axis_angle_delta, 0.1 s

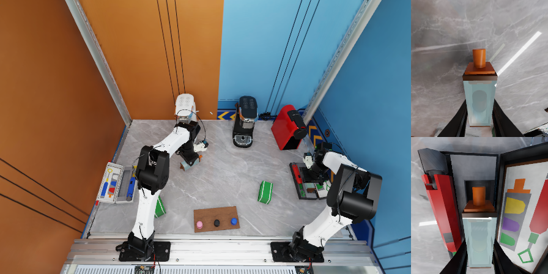R 300 -451 37, 7 -13 -99, -4 -99 13, 36. L 399 151 53, -3 0 -100, -82 -58 2, 37. Camera -123 59 877, 64 1 -76, 1 -100 0

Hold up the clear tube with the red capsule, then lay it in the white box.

right position: 0.0 0.0 -0.4; rotation: 0.93 0.23 0.29 1.8; gripper: 0.0
left position: 0.3 -0.1 1.6; rotation: -0.35 -0.94 0.00 2.0; gripper: 0.0
